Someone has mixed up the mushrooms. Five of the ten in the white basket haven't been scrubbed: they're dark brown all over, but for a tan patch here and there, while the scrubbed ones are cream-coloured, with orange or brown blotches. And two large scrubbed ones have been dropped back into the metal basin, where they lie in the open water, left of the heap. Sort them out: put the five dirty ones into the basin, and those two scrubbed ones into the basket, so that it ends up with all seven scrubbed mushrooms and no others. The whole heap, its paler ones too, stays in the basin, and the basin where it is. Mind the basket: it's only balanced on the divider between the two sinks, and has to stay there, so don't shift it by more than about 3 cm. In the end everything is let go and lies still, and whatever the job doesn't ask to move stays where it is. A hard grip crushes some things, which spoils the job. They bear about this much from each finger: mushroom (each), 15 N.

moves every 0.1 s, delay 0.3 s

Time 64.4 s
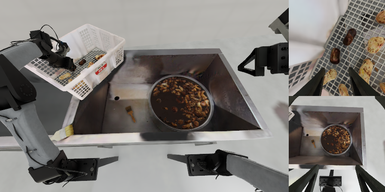C562 R586560309499587550600499504090 L382629373489589545599513498058

L503469505507501499500
L502468506507501500500
L502470505506501500500
L502470505506501500500
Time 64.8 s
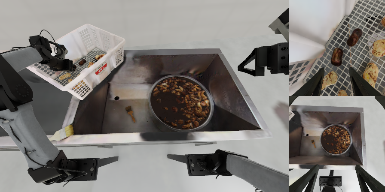C562 R586560309499587550600499504090 L381631373490587548600509504060

L502474505505501500500
L501484503503501500500
L501495502
hold
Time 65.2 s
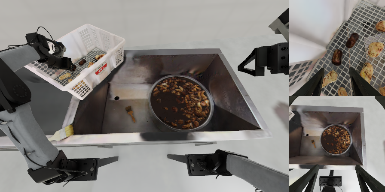C562 R586560309499587550600499504090 L381626374491585552600509504060

hold
hold
L499499502
L499499502
